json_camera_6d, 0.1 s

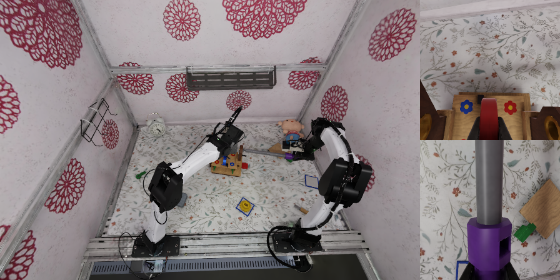R 427 86 873, -23 52 82, 17 -81 56, 22. L 86 20 892, 13 -7 99, 99 12 -12, 14. Camera 891, -1 -64 -77
{"right": {"position": [0.427, 0.086, 0.873], "rotation": [-0.959, -0.269, -0.091, 0.174, -0.809, 0.561], "gripper": 0.022}, "left": {"position": [0.086, 0.020, 0.892], "rotation": [0.107, -0.990, -0.087, 0.986, 0.117, -0.119], "gripper": 0.014}}

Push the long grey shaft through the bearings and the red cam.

{"right": {"position": [0.421, 0.083, 0.874], "rotation": [-0.959, -0.269, -0.091, 0.175, -0.811, 0.559], "gripper": 0.000}, "left": {"position": [0.088, 0.025, 0.894], "rotation": [0.122, -0.988, -0.092, 0.984, 0.132, -0.116], "gripper": 0.000}}
